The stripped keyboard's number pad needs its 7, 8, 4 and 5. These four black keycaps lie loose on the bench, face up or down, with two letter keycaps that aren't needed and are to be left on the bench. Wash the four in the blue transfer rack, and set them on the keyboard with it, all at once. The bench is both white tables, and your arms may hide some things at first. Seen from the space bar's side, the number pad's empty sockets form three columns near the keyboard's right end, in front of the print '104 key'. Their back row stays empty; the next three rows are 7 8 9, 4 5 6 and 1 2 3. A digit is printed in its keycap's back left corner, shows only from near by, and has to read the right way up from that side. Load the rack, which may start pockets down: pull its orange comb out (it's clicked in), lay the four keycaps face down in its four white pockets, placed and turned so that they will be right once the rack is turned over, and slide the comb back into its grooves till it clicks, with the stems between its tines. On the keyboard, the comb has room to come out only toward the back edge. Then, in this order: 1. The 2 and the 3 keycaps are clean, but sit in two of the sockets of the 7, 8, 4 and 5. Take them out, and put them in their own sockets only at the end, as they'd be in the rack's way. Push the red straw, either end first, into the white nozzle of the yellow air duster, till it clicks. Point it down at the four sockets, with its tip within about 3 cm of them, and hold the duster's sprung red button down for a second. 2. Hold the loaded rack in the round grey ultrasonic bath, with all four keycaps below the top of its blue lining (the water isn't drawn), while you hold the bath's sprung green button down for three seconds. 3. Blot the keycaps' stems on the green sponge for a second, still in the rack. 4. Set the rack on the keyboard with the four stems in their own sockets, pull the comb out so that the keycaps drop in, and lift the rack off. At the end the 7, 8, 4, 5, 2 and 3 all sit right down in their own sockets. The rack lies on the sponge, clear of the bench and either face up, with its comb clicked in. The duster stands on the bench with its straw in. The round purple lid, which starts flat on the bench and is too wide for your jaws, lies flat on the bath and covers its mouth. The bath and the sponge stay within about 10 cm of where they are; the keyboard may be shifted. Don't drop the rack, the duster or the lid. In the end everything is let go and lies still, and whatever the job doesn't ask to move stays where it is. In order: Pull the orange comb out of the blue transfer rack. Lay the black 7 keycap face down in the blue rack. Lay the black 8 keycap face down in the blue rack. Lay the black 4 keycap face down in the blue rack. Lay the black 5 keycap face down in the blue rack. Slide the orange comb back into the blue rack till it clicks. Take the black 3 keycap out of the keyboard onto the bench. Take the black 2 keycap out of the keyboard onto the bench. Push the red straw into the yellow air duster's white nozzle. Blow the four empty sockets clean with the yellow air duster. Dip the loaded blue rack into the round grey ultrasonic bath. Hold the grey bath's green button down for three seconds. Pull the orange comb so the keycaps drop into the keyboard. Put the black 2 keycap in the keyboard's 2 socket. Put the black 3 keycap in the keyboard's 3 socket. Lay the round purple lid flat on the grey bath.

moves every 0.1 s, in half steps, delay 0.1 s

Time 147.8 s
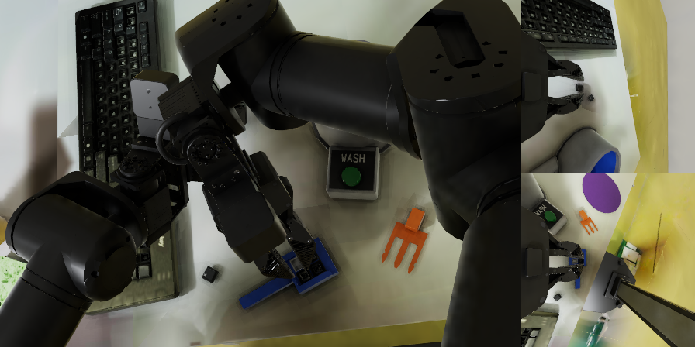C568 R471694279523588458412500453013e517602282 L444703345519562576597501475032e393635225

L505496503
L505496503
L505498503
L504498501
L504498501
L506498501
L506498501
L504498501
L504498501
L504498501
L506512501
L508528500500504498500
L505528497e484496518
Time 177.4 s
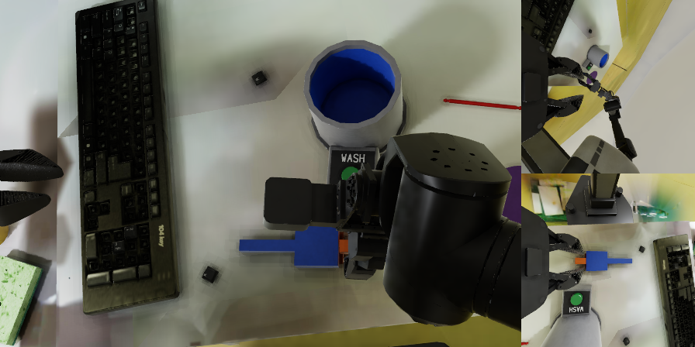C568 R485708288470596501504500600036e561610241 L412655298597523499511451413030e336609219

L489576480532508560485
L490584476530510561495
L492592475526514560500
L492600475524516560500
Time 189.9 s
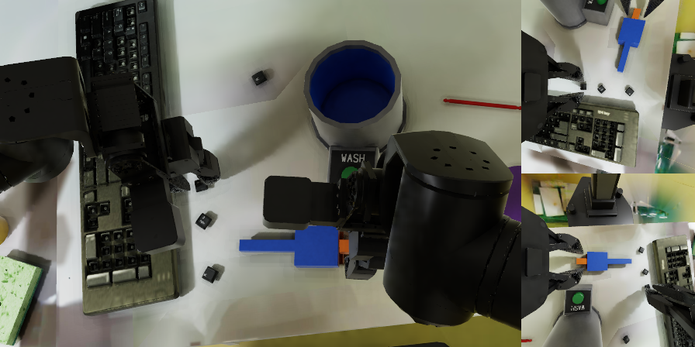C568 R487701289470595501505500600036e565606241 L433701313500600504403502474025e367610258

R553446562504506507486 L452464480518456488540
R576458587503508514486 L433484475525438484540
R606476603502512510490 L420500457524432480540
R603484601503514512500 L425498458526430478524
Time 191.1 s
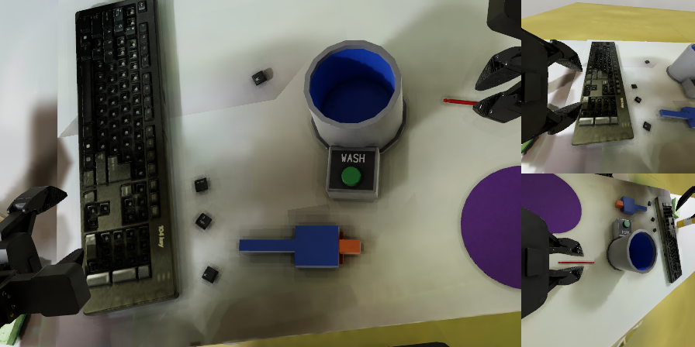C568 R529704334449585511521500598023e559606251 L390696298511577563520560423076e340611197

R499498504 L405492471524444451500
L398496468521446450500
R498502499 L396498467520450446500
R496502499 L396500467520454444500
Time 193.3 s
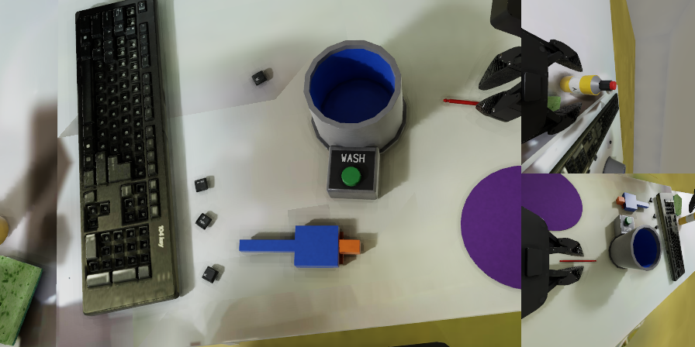C568 R529707334449585511521500598023e556608253 L351700304525532591596499473076e355621185

R499518502 L497504521
R501504506 L500502508
R499502504 L503500503
R499502502500498500477 L502502500500500500460
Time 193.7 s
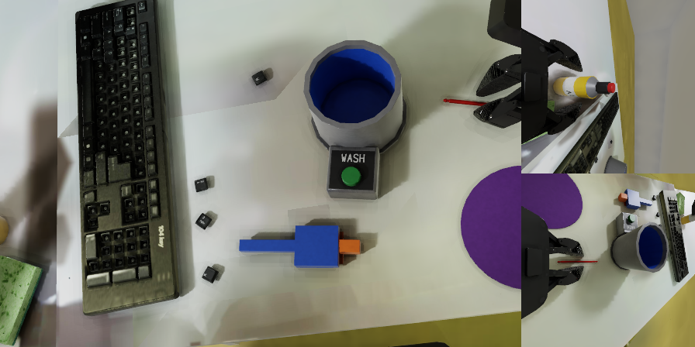C568 R529708335449585511521500598019e554609255 L351700306526532591596500473073e355623189

R499502502500498500477 L502502500500500500460
R498502500500500500486 L502502500500500500460
L502500500500502500460
L502500500500502500460
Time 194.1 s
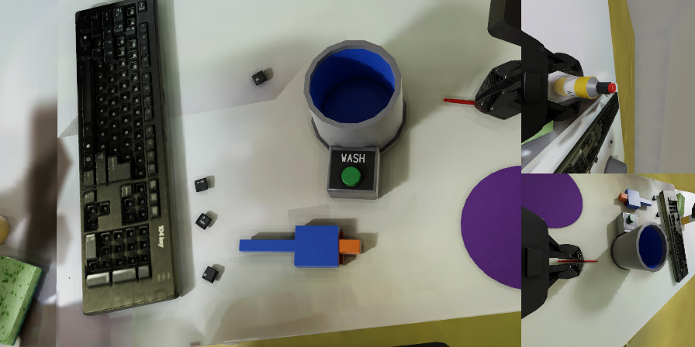C568 R529709335449585511520500598004e554609255 L351700305526532591596500473050e355623189

L500500500500500500460
hold
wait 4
R500490500 L500490500
R500480500 L500478500
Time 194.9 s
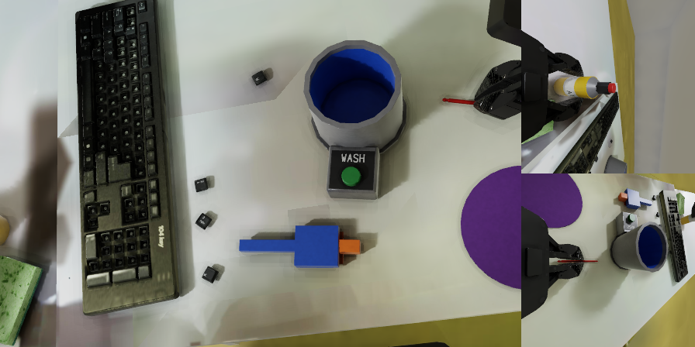C568 R529708335449585511521500598004e556608254 L351700305526532591596499473050e354621187

R495448497500498502497 L509450504500502502490
R489424496503498503497 L518428508503504505490
R469402489505496511497 L568436519507514513490
R448394477506496515497 L610458524506520519490
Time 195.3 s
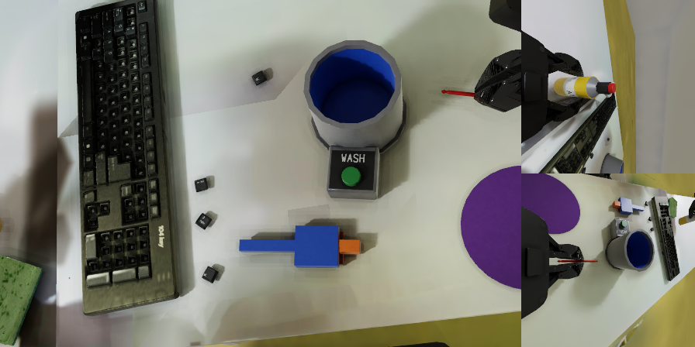C568 R524692333445583512521500598004e564602247 L360690307528534590595507468050e350617183

R440392473508496517497 L638464528508522519490
R437392469508494517497 L640464529508522519490
R433402466506494519497 L641464531508524519490
R426408464509494521497e526470463 L641462533510524518490
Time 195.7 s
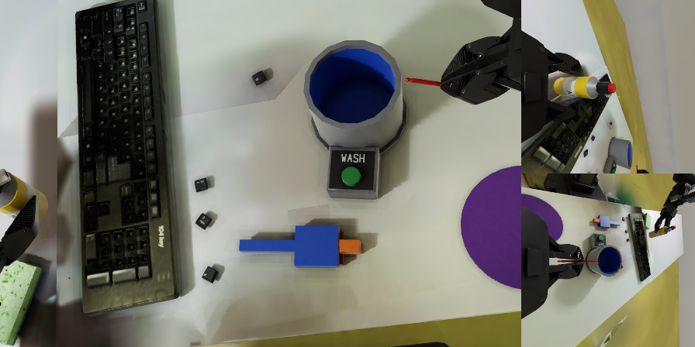C568 R511671327434574515518497598004e572594239 L387686312536535586586523454050e351618185

R414436458510494524497e516488463 L639462534512522518490
R405454454510494526497 L641462533512522518490
R404498448508494527497 L643462533512524518490
R404526450511494528497 L641460533514524515490
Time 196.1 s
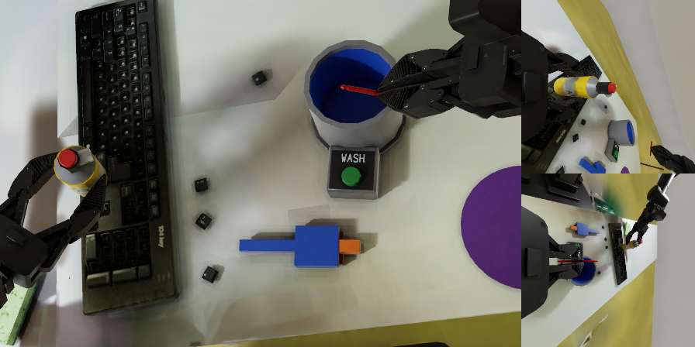C568 R494664320422560518516492598004e574595234 L411682317544536583575537445050e354623190

R410540455505496523497 L643460533514522515490
R417534468504498518497 L645462530512522516490
R425500488505500511497e472544492 L646460530514524515490
R432478497e480526501 L643460533514524515490
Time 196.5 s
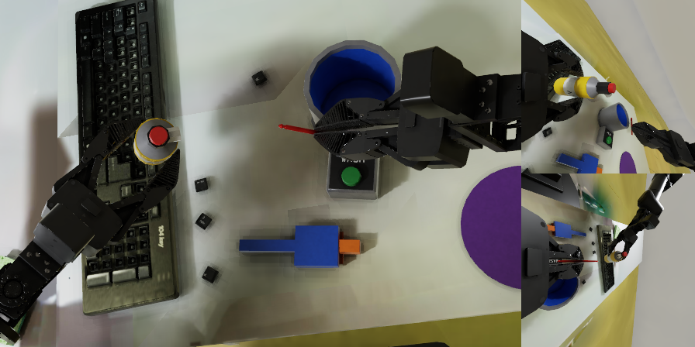C568 R477671313415550518516491598004e569604231 L438676323551536578560551438050e361629200

R454468506 L588474519508514508490
R477476505 L532484507504504501490e519508510
R493490504 L500498502
R497494503 L501496504
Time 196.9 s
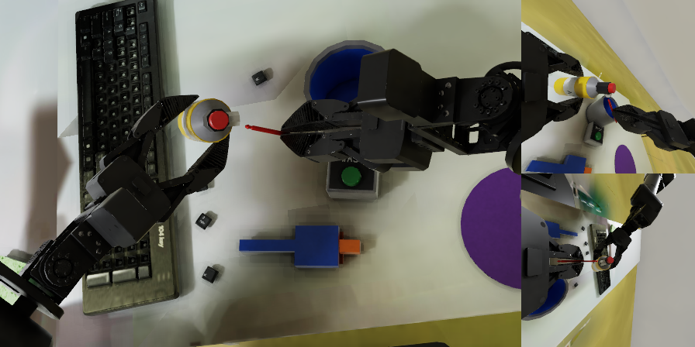C568 R471667314415549519516490598004e567607231 L449674325554535576554555436050e366632206

R497496503 L503494503
R496496501 L503494503
R499496502 L501494504
R499496502 L501494504
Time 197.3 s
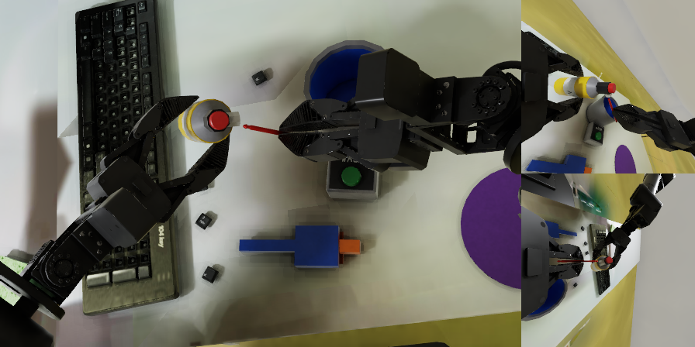C568 R471667314415549519516490598004e567607231 L449674325554535576554555436050e367632205

R499496502 L503492503
R499496502 L503492503
R499496502 L503492503
R499496502 L503492503
L501492504
L500494502
L500496502
L500496502
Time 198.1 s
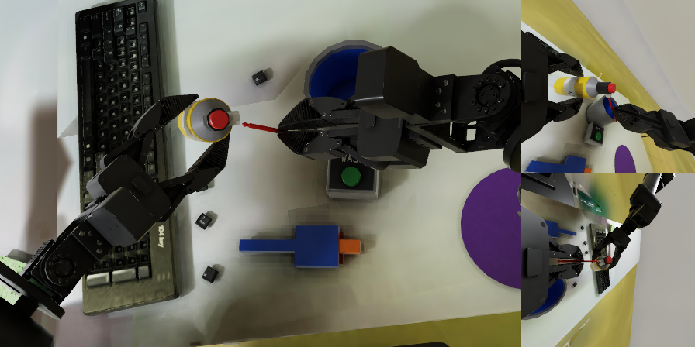C568 R471666314415549519516490598004e566607232 L449673325554535576554555436050e367632205

L500496502
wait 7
R502496510505486495497
R502492518512474491497
R504488534518472490497
R505492530516472488497
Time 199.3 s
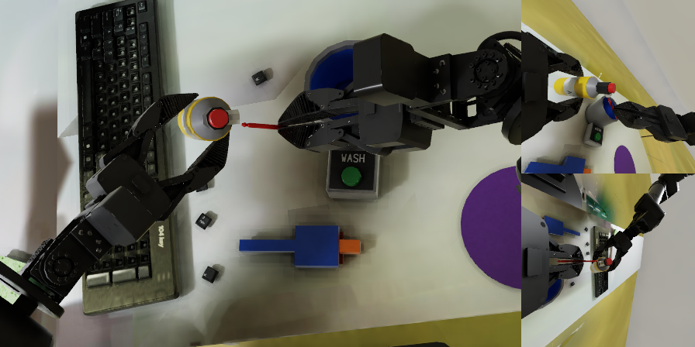C568 R471665317415553507497481598004e564608237 L449673325554535576554555436050e367632206

R503494522509484494497
R501494512
hold
hold
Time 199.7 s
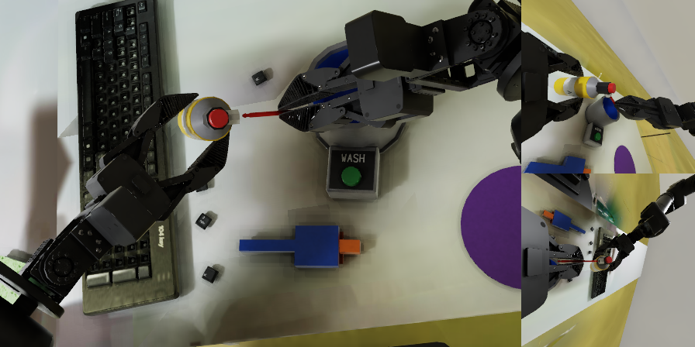C568 R471664319416554505492479597004e562608241 L449673325554535576554555436050e367632206

hold
R500502498
hold
R500502498500502500497
R497502497
R495500497
R492496500
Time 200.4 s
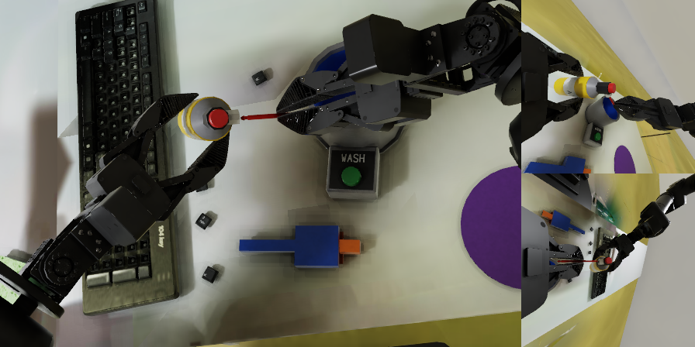C568 R470665318416554505493479597004e563608240 L449673325554535576554555436050e367632206

R489496498
R487494499
R491496498
R493498497
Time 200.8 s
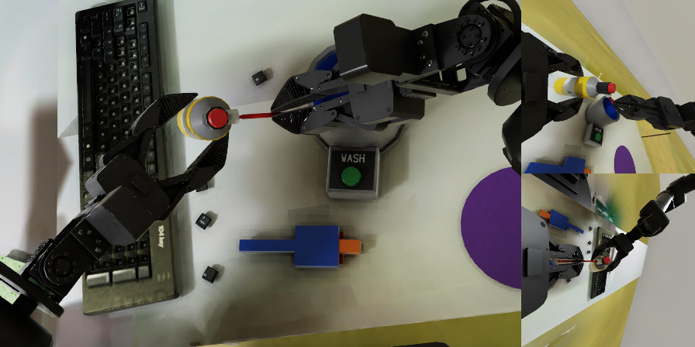C568 R469664318416554506493479598004e563609241 L449673325554535576554555436050e367632206

R495500497
R495500497
R495500497
R495500497
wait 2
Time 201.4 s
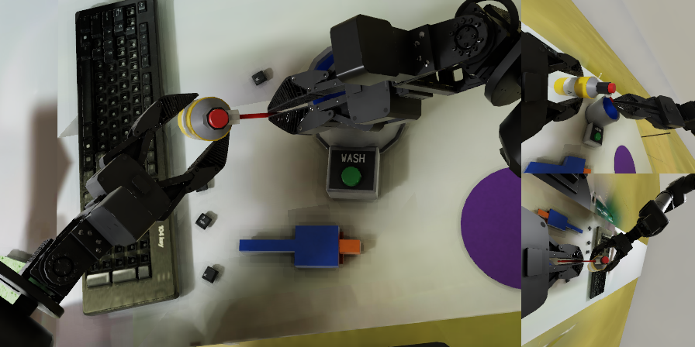C568 R468664318416554506493479597004e562609241 L449673325554535576554555436050e367632206

hold
R496498499
R491496498
R489496496
R487494497
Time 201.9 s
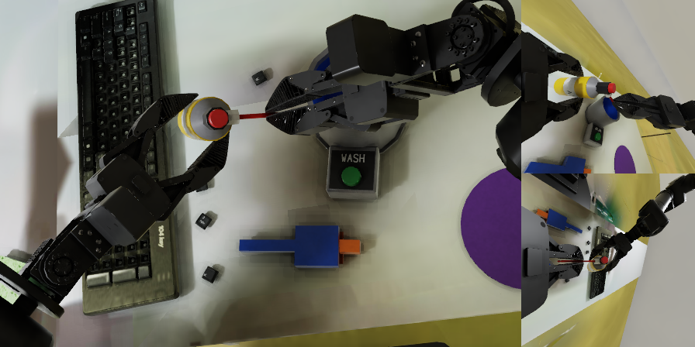C568 R467663318416554506493479598004e562609241 L449673325554535576554555436050e367632206

R483492496
R480490494
R489494496
R496496499
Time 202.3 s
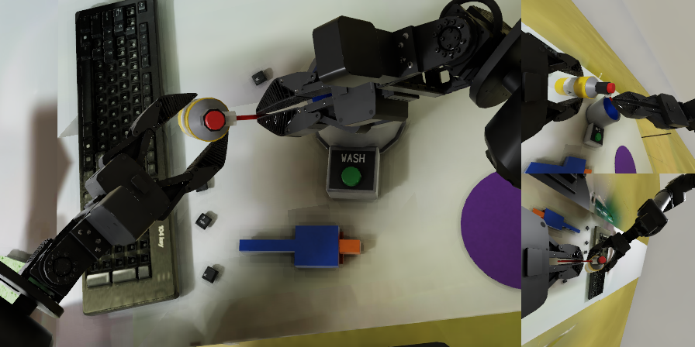C568 R465663317416554506493479598004e562609241 L449673325554535577554555437050e367632206

R496496499
R496496499
R496496499
R496496499
R496496499
R496496499
R496496499
R496496499
R496496499
R496496499
R496496499
R496496499500500500517
R496496499500500500517
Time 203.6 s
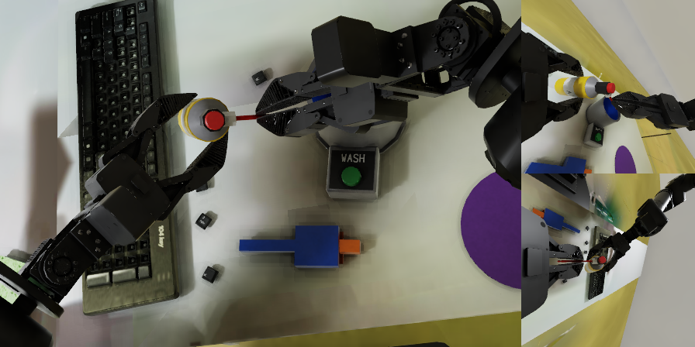C568 R465663317416555505493479598011e562609241 L449673325555535576554555436050e367632206

R498496500500500502514
R503498505500502502505 L494506501
R503498505 L494506501
R503498505 L494506501
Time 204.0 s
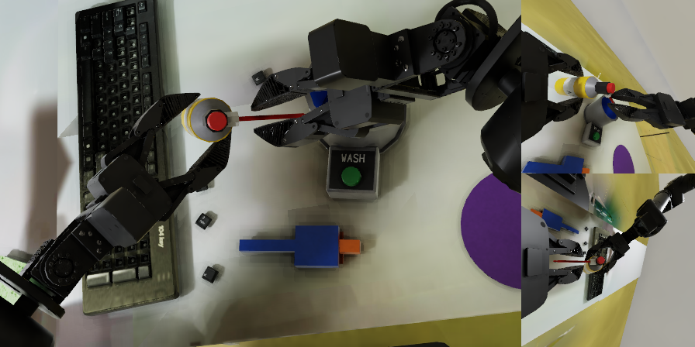C568 R464662316416554505493479598020e562609241 L450673325555534576554555436050e367632206

R504498507 L496504501
R503498505 L496502501
R515472501
R526446496
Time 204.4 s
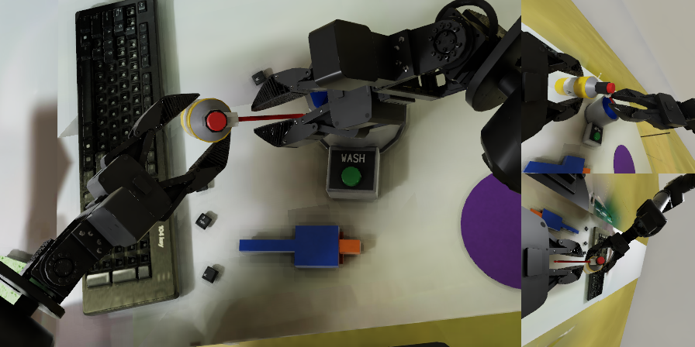C568 R465661316416554505493480598020e563608240 L449673325555535576554555436050e365631205

R523460501 L449498485500502529490
R511488504 L403496469503504557490
R504500501 L389486462502508563490
R503498503 L396488458500510564490
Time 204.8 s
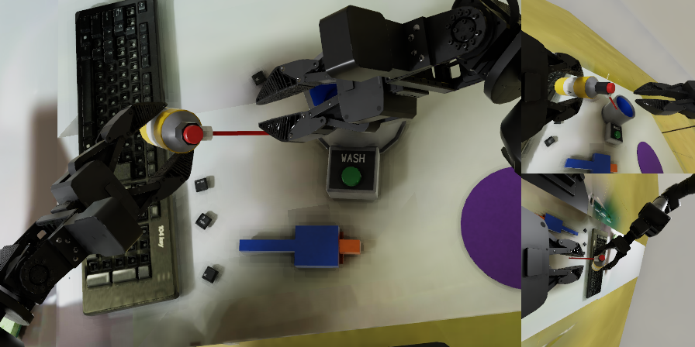C568 R467656315416554505493479598020e566606237 L430673320540553575527571435050e354624205

R458504471506516507481 L392486461498512564490
R414510438511532514481 L394486461496514563490
R393526402510532518488 L391486462492516563490
R394532404510534518500 L391490462488518562490
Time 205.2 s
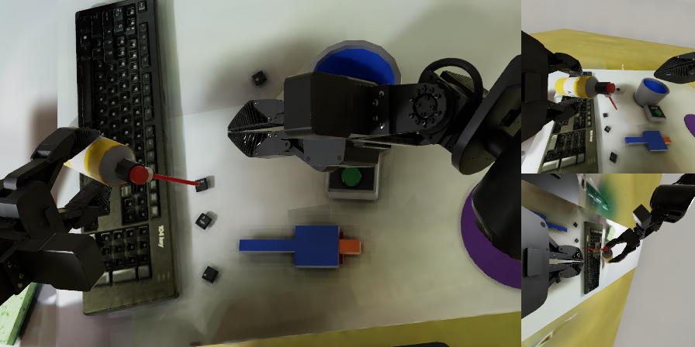C568 R451659305415544530517470594000e563611226 L407671311518571568485570430050e340613208

R394544405508532519500 L403498469490516554490
R394548407507530521500e423568399 L414506475492514545490
R399554419507530521500e410566406 L451530483494510526490
R405560427504528518500 L479546497498504511490
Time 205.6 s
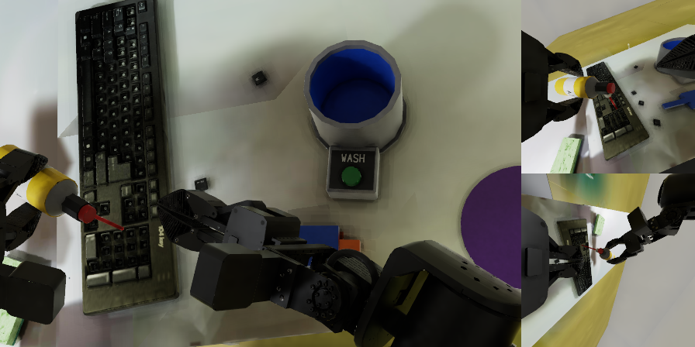C568 R432667291419530550540466585000e553620212 L394673307505577564463560429050e333606210

R419546469500516510500 L492540500
R430528508499506504500 L498522499
R465506527 L498508500
R491502512 L498504499
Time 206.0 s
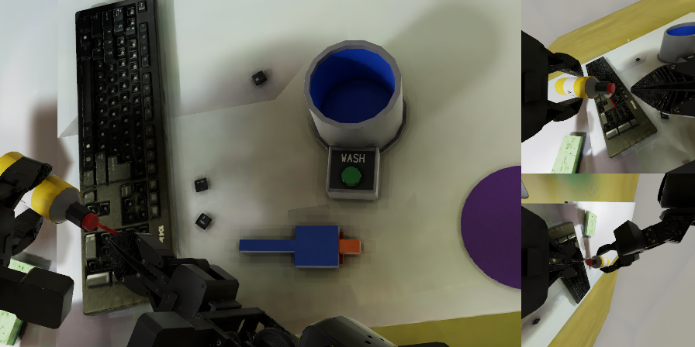C568 R417672288421525556548468582000e539628206 L393678307504577563462560429050e333606210

R505504505
R506502507
R506502507
R505502505
R505502505
R504502507
R503502505
R505502505
R505502505
R505502505
R505502505
R488506517
R467510528498504499500
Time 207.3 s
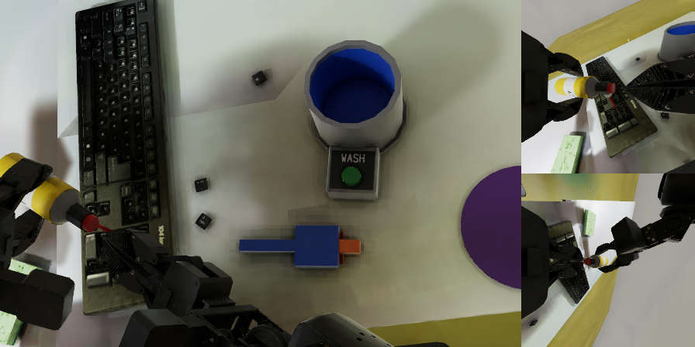C568 R416674290422526556548468582000e536630207 L393678307504577563462560429050e333606210

R468504522
R480498511
R488504509
R486502509
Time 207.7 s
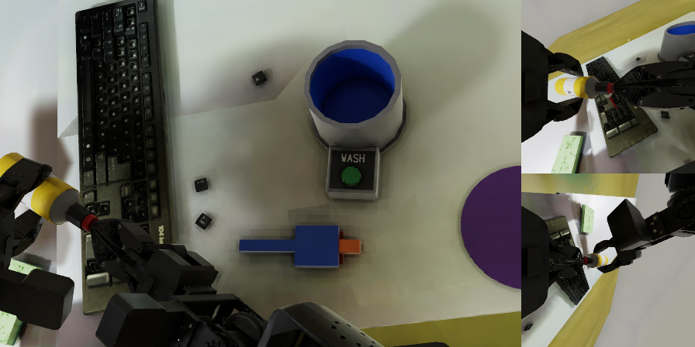C568 R412674292422527557549469581000e532631209 L393678307503577563462560429050e333606210

R491502506
L504500499
L506500499
L506500499
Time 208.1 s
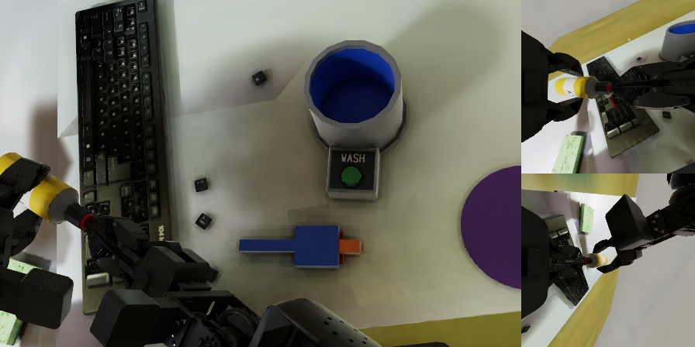C568 R411674293422527557549469582000e533631209 L392678307503577563462560429050e333606210

L506500499
L506500499
L506500499
L506500499
L506500499
L506500499
L506500499
L506500499
L506500499
L506500499
L506500499
L506500499
L506500499
L506500499
L506500499
L506500499
L506500499
L506500499
L506500499
R518496490 L506500499
R536496477 L506500499
R547496471
R547498471 L497498503
R531498483 L495488503
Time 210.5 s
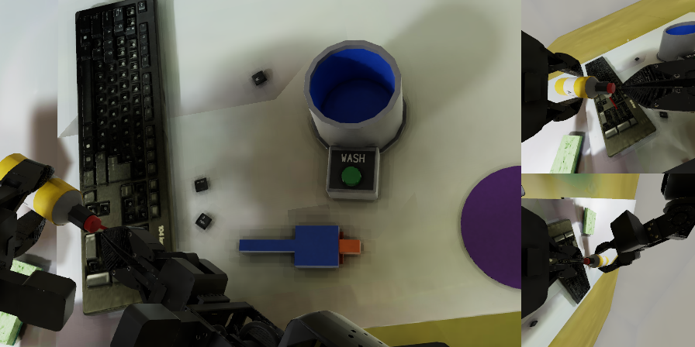C568 R419673288422526557549469582000e537629206 L394679306504577563462560429050e333606210

R511500493 L495476503
L484462510503492493490
L475452518505486487490
L451478536512470471490
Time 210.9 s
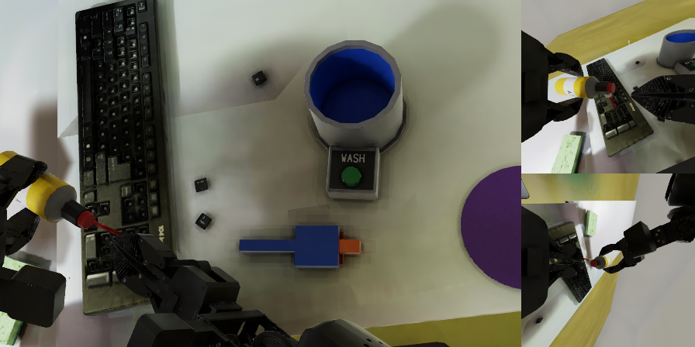C568 R420673287422527556548469582000e540628205 L392673307506577564468562428050e332605209

L431508547514456456490
L411528549513450452490
L408526554515448449490
L408526554512450446490
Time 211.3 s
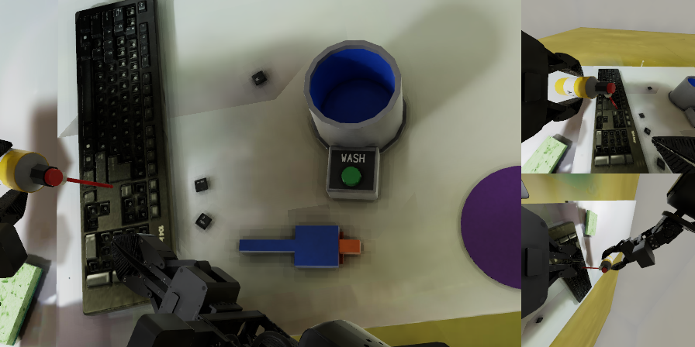C568 R420673287422527557549469582000e540628205 L379677318511566575525571434050e334606202

L406526555512452446490
L402526556514454443490
L405530553511456440490
L401532552511458440490
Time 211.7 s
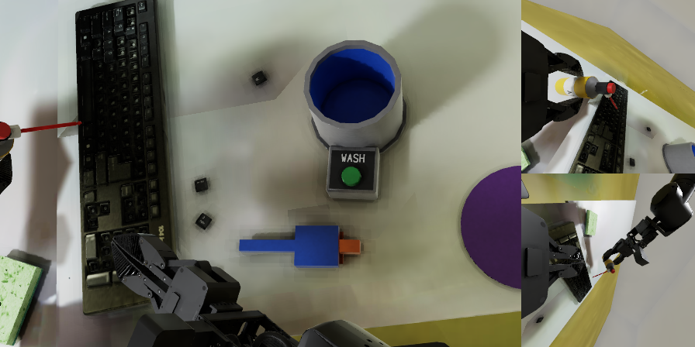C568 R420673287422527557549469582000e540628205 L363683329514554583571553454050e342614198

L406530555510460438490
L409532552510462436490
L410530554509464434490
L422534545507470443490
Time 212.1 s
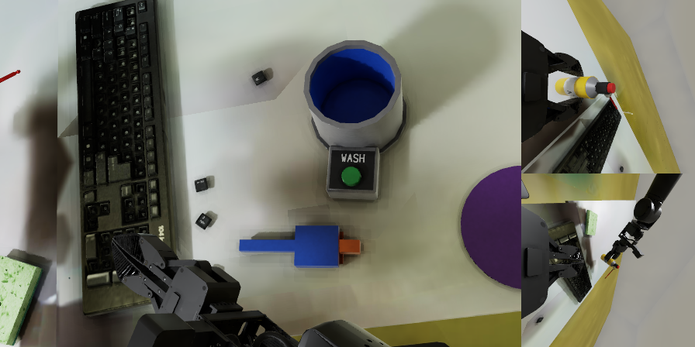C568 R420673287422527557549469582000e540628205 L349689338515543589595519475050e351622203

L433536540508476455490
L462550523504486474490
L480560511502492489490
L495542503
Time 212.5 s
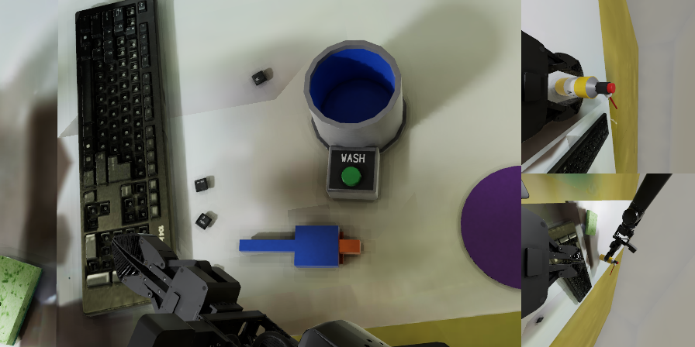C568 R420673287422527557549469582000e540628205 L341699343513536592599499486050e359628216

L498522500
L497504503500500502527
L498504500500500500527
L498504499500500500524
